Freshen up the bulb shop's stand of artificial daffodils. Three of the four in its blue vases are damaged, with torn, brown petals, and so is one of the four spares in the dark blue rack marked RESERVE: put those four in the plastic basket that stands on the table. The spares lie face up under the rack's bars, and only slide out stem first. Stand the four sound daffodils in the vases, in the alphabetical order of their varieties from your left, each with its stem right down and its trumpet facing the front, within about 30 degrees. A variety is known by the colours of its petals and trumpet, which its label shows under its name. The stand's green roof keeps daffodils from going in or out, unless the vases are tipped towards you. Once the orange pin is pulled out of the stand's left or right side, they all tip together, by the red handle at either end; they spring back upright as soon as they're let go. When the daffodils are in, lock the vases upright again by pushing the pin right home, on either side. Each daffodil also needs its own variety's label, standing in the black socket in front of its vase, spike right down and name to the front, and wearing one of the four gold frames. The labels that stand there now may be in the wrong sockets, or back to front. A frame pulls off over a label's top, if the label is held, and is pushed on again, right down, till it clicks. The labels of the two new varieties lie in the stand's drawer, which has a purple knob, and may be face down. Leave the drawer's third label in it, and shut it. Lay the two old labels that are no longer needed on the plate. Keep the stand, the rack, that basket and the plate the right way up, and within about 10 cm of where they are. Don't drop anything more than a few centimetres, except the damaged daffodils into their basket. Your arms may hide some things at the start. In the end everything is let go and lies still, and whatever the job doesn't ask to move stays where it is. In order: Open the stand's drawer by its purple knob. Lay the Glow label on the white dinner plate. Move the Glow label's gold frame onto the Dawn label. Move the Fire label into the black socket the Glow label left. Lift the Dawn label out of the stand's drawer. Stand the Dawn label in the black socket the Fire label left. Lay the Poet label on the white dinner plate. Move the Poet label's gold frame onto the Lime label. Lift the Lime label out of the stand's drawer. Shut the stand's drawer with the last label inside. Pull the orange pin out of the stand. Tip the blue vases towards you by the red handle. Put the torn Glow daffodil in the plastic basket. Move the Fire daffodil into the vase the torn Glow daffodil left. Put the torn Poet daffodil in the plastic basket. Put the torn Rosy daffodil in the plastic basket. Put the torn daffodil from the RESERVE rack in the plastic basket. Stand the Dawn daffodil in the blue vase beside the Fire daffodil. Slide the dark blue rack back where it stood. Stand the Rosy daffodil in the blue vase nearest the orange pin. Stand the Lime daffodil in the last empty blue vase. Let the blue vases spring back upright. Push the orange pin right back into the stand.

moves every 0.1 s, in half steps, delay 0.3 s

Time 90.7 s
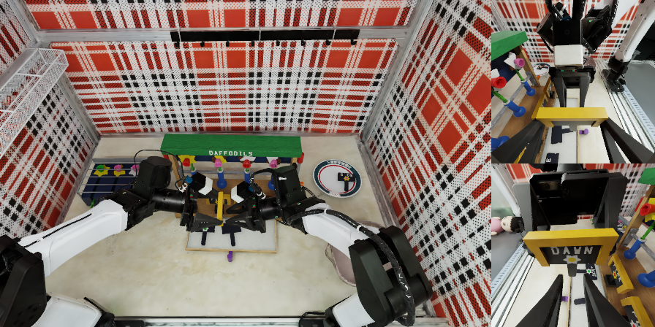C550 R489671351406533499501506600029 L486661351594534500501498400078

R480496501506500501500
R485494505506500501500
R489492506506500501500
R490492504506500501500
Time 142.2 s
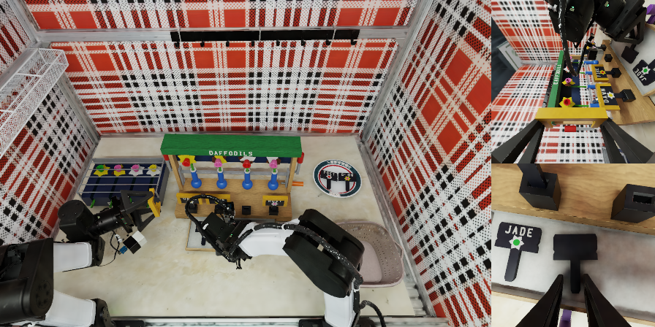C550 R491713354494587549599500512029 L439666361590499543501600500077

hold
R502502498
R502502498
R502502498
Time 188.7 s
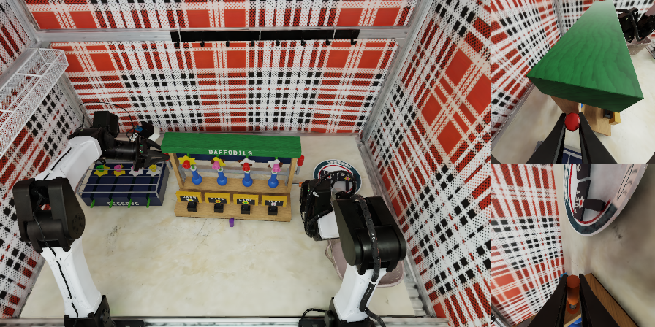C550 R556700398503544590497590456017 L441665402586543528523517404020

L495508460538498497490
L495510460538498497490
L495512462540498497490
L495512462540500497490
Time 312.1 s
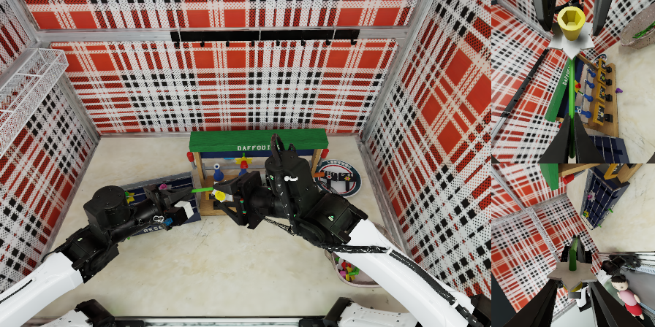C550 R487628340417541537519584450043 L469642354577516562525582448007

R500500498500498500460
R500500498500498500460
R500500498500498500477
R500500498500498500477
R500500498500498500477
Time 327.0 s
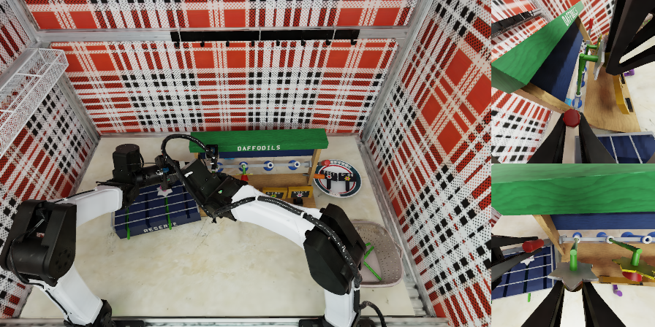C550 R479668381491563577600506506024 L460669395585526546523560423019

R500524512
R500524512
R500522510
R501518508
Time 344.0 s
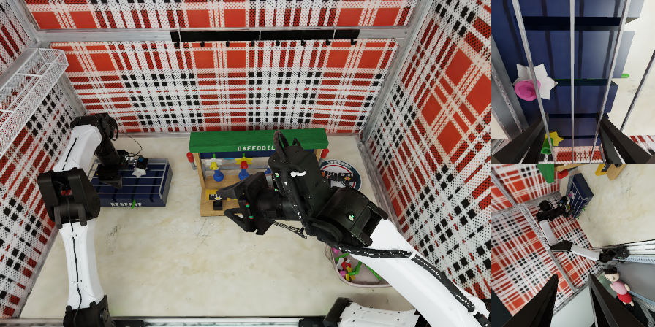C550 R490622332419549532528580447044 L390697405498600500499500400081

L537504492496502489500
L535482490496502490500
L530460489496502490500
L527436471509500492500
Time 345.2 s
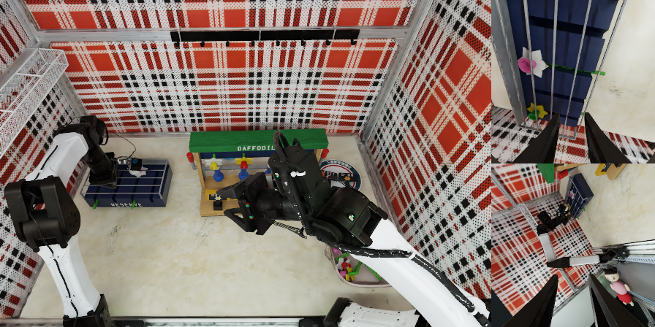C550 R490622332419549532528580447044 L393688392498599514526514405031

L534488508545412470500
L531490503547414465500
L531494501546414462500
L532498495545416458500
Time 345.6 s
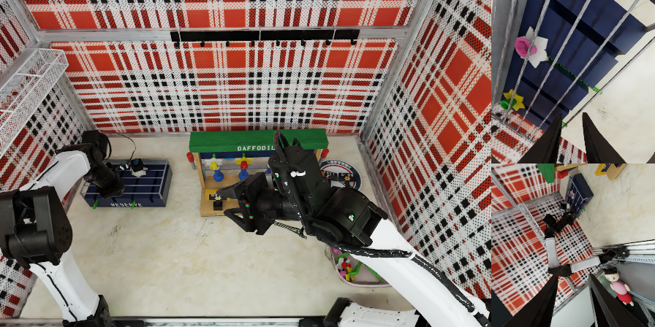C550 R490622332419549532528580447044 L396694386498597526565521427031

L533504490543418454500
L532504488542420452500
L529498489544420450500
L522484508538444463500
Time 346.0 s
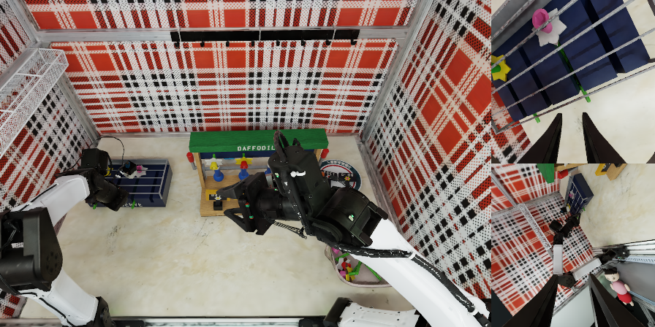C550 R490622332419549532528580447044 L400699377498592540594515469031

L517474526532466476500
L513468538526486487500
L511474530519496493500
L512478522513500496500
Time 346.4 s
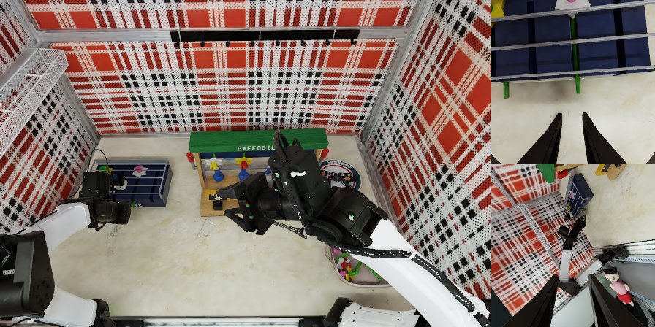C550 R490622332419549532528580447044 L402701373498587549600503498031

L511480518511502496500
L511484514510502498500
L506488509508502499500
L503494506
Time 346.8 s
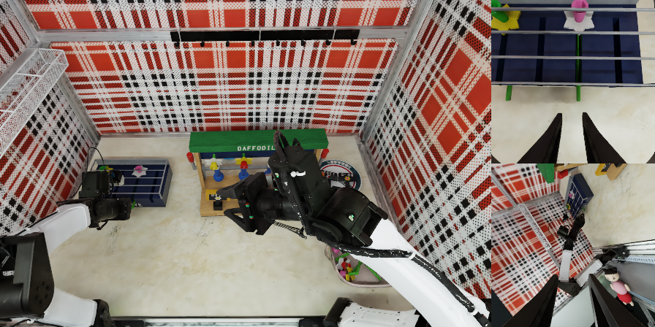C550 R490622332419549532528580447044 L402700375499585553600501501031

hold
L500504498
L499504496
L499504496
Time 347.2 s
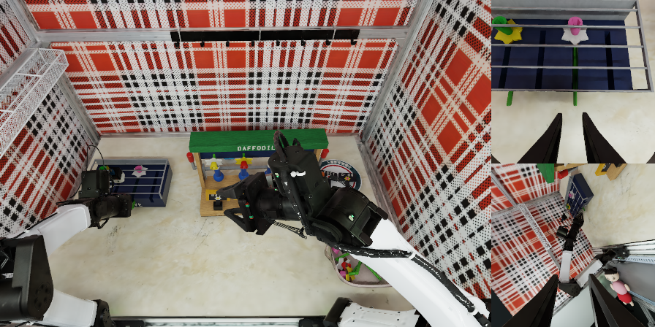C550 R490622332419549532528580447044 L403698377500582557600500500031

hold
hold
hold
hold
L502518510
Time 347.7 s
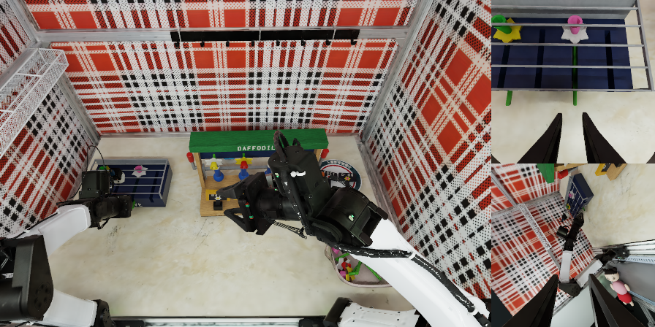C550 R490622332419549532528580447044 L403698377500583556600500500031

L505534519
L506542523
L506546521
L501536520
L502528522
L499526518
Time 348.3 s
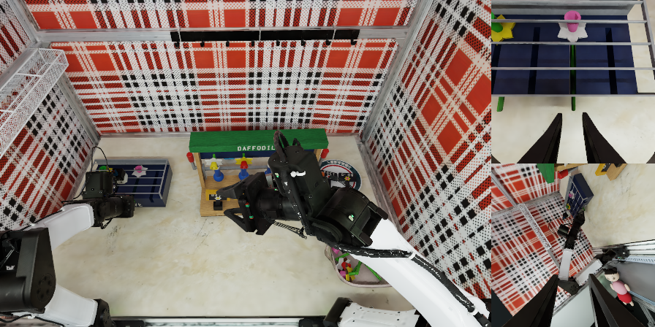C550 R490622332419549532528580447044 L404703379501583556600500499031

L499526516
L498524514
L498524514
L498524514
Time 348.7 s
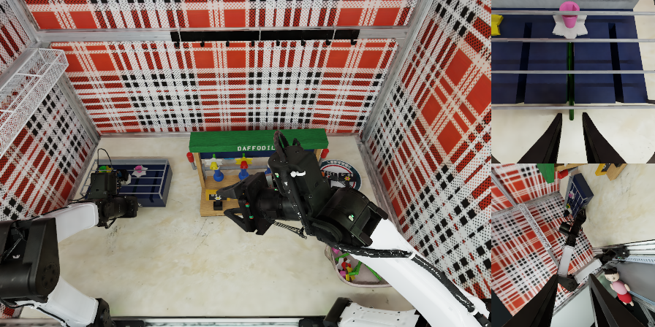C550 R490622332419549532528580447044 L405706381501582557600499499031

L496520513
L496514511
L497508509
L497508507
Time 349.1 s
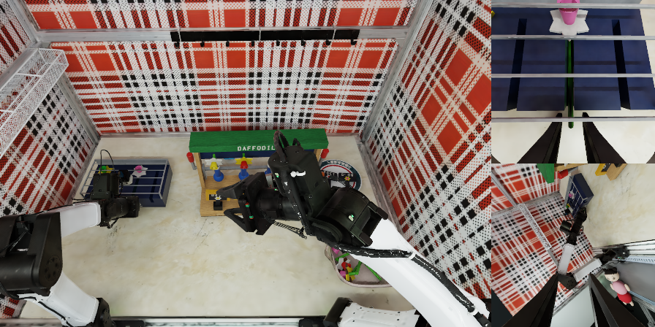C550 R490622332419549532528580447044 L405708382501583556600499499031

L497508507
L497508507
L497508505
L497502505
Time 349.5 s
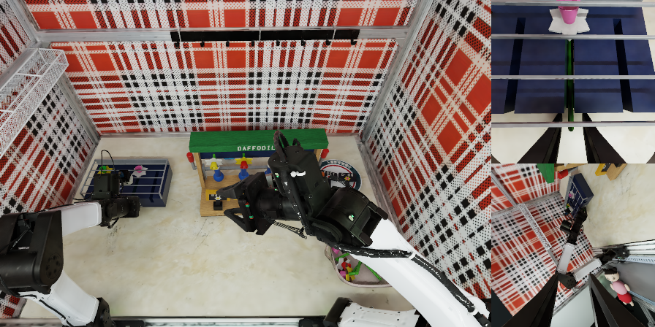C550 R490622332419549532528580447044 L405709383501582557600499499031

L497496507
L497494507
L499494506
L501498504
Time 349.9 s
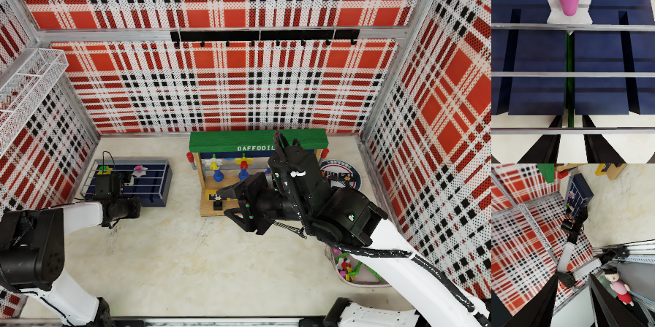C550 R490622332419549532528580447044 L405710383501583556600499500031

hold
hold
hold
hold
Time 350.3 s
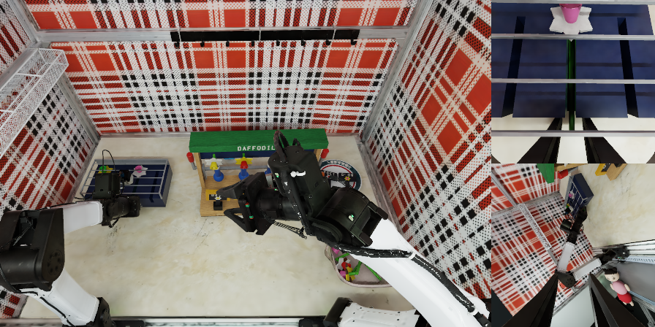C550 R490622332419549532528580447044 L405709383500583556600500500031

hold
L500500498500500500470
L500500498500500500470
L500500498500500500489
L500500498500500500494
L500500500500500500494
L500500498500500500494
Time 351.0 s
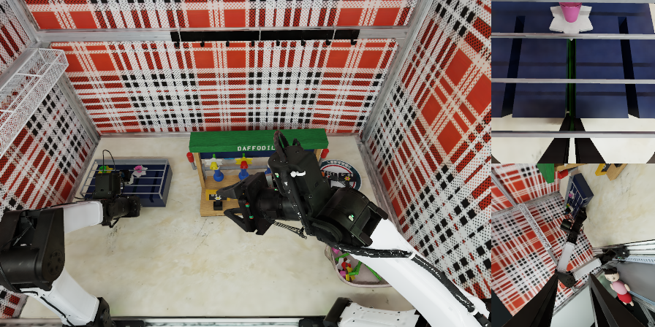C550 R490622332419549532528580447044 L405709383500583556600500500007

L497500484494500499494
L495500470490500500494
L496500442490500500494
L497500413490500500494
L498502393490500500494
L499504391492500499494
L498504393494500499494
L498506395
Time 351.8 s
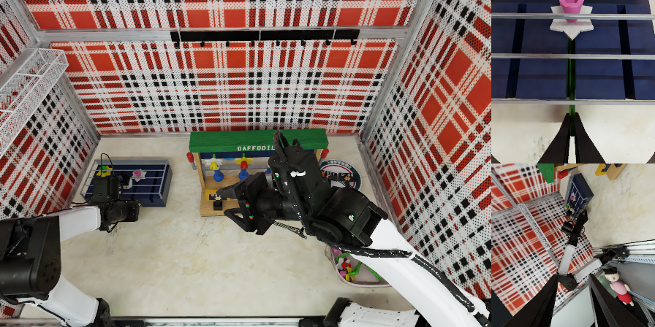C550 R490622332419549532528580447044 L405709375499584555600501500007

L497504403
L499506415
L499508425494504499494
L501512445492504499494
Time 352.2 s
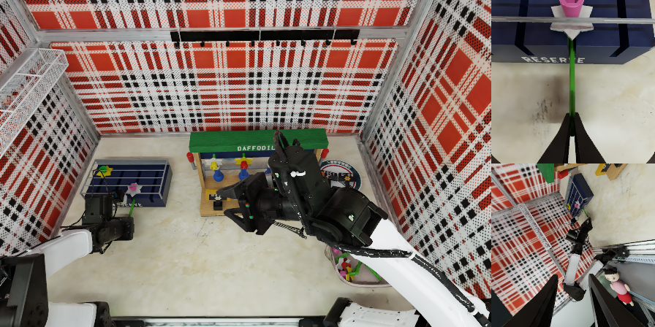C550 R490622332419549532528580447044 L405708360499584555600501502007

L500512451492502499494
L500512455494502499494
L500512453494502499494
L501512457494502499494
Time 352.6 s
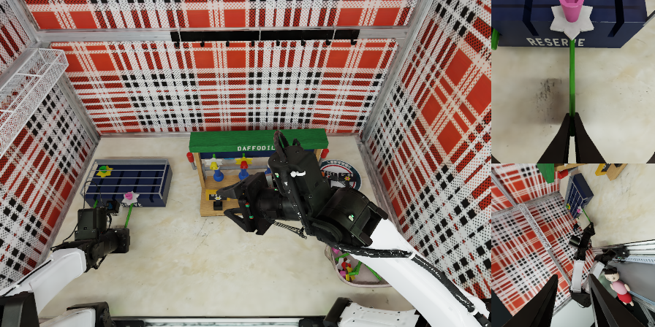C550 R490622332419549532528580447044 L404707352498584555600501501007

L501512461493502497494
L501514461493502497494
L502512463493502497494
L502512463494504499494
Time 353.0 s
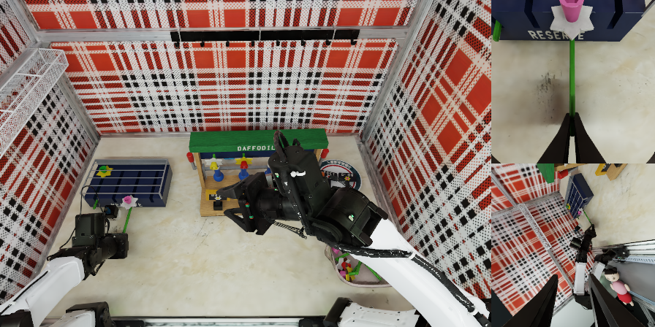C550 R490622332419549532528580447044 L405707348498584555600501501007

L501512469494504499494
L502514475494502499494
L502514479493502497494
L501514482494502499494
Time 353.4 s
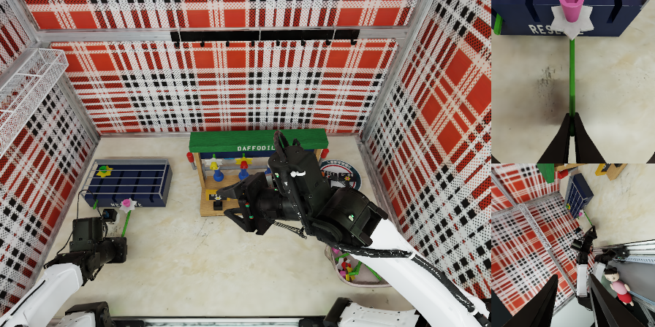C550 R490622332419549532528580447044 L404707345498583555600501501007

L501512484494502499494
L501512484
L502510486
L501506492
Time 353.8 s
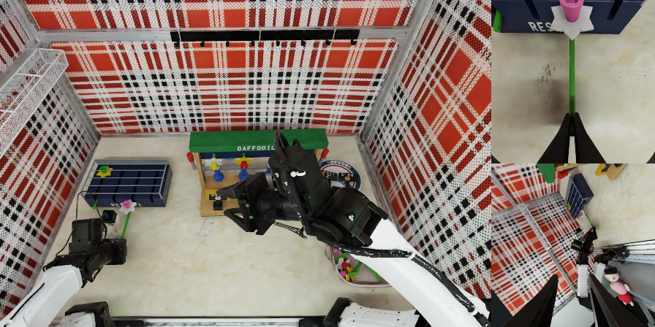C550 R490622332419549532528580447044 L404707345499584554600501501007

L501502496
hold
hold
hold
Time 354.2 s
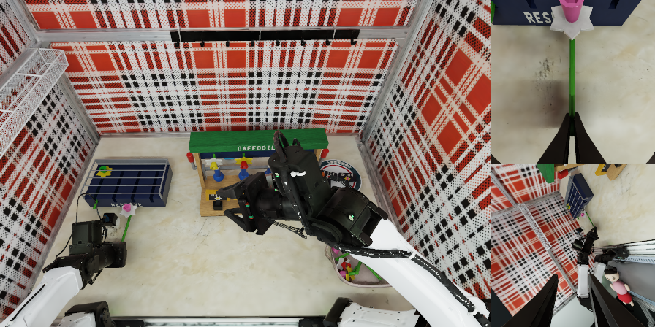C550 R490622332419549532528580447044 L405709343499585552600501500007

hold
L526474499515524504494
L553446499528546507494
L573422512539564512494
L587418523539572516494
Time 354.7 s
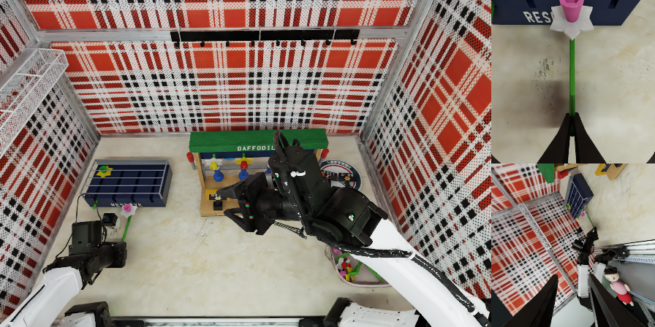C550 R490622332419549532528580447044 L405708343500585553600501499007

L591418531538572518494
L595406542542572519494
L597382554554570519494
L600368562562570518494
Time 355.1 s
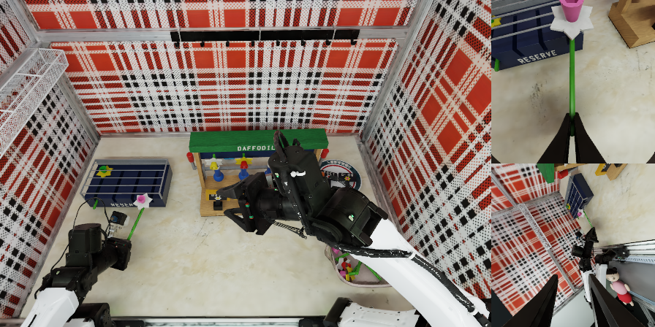C550 R490622332419549532528580447044 L416698344515573567594510467007

L601362557568568515494
L605358553569566514494
L607352544573566514494
L610346536575566511494
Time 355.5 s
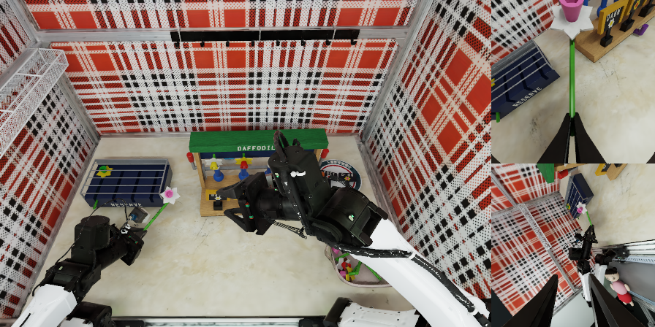C550 R490622332419549532528580447044 L430685350535560572575528440007

L606340524579564511494
L606338514581562508494
L604338500583562508494
L602340490584560506494
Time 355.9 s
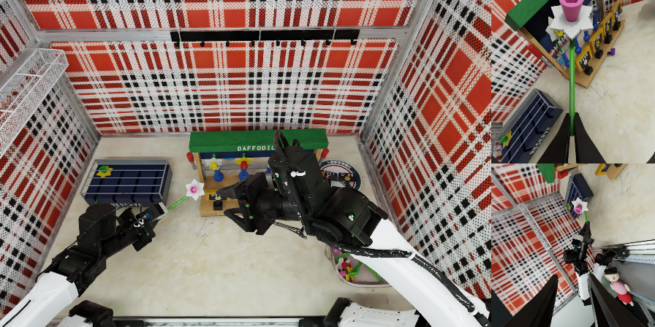C550 R490622332419549532528580447044 L445669355555544572550552430007

L572376492563542501494
L544412494544526498494
L522442498526512496494
L514456502517508495494
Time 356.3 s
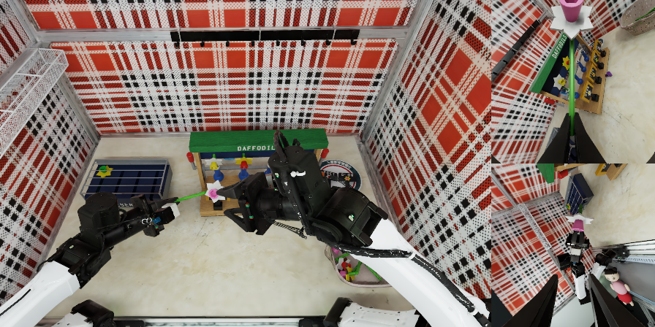C550 R490622332419549532528580447044 L459652355573524564527576440007

L513460502513506494494
L513462502511504494494
L511466502509502494494
L506476501508502497494
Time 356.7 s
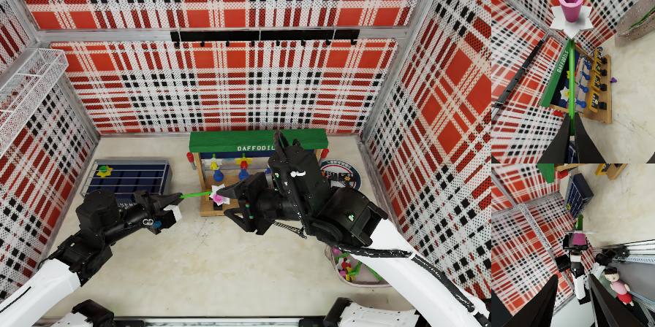C550 R490622332419549532528580447044 L461649355576520562524580445007

L502490502
hold
hold
hold
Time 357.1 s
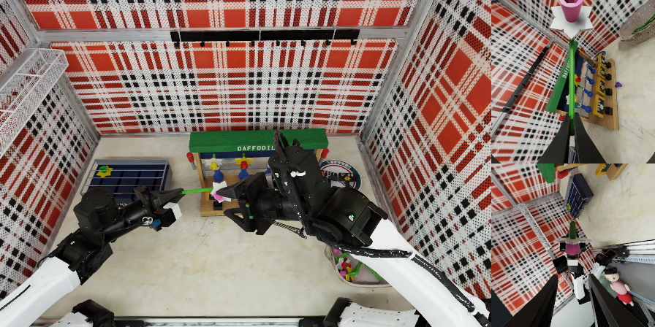C550 R490622332419549532528580447044 L462644355577515562525582448007

R501510516
R499518529502500500500
R498524537504498499500
R489522530506496499500
R484514523506494501500
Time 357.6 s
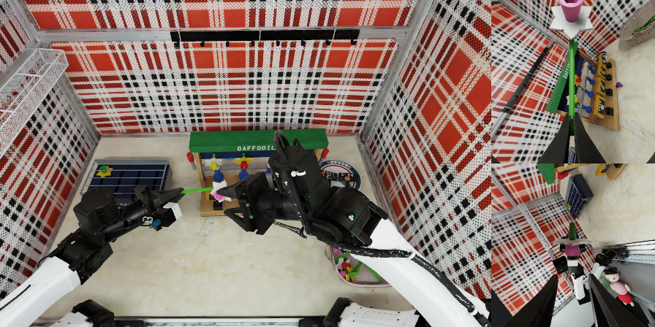C550 R491623334420549533527580447044 L462644355577515562525582448007

R481508518507494503500
R486504513507496503500
R486504511505496503500
R485502507
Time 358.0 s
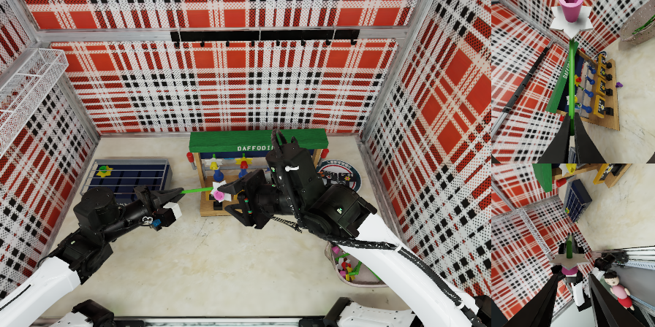C550 R490627338420550533528580447044 L462644355577515562525582448007

R481504507
R479506506
R483506505
R488504502
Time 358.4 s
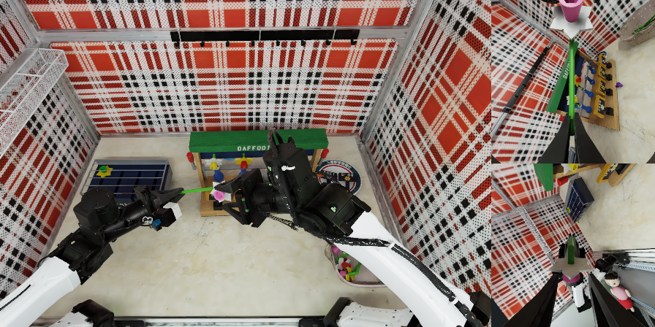C550 R488628339419549533528581448044 L462644355577515562525582448007

R492500501
R494500501
R494500501
R494500499
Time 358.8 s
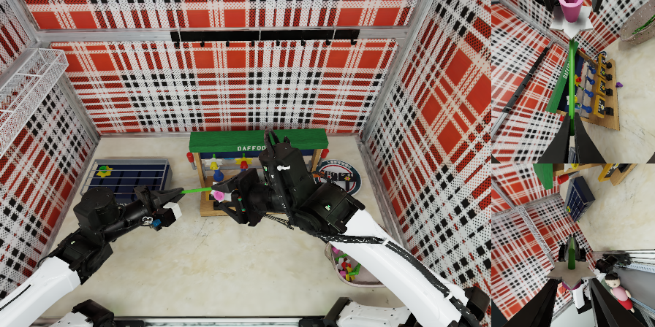C550 R487629339419549533528581448044 L462644355577515562525582448007

R496502499
R498502500
R500502500
hold
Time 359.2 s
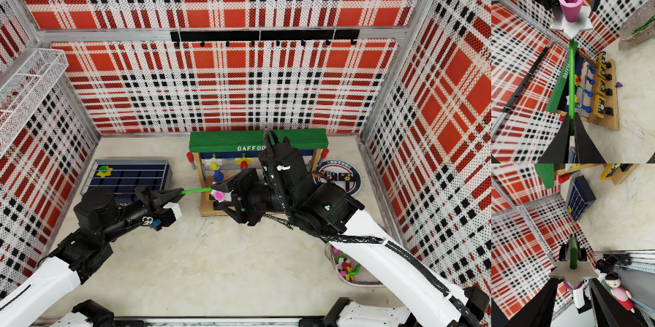C550 R486628339418548532528581449044 L462645355577516562525582448007

hold
R500500500500500498460
R500500500500500500460
R500500500500500500477
R500500500500500500478
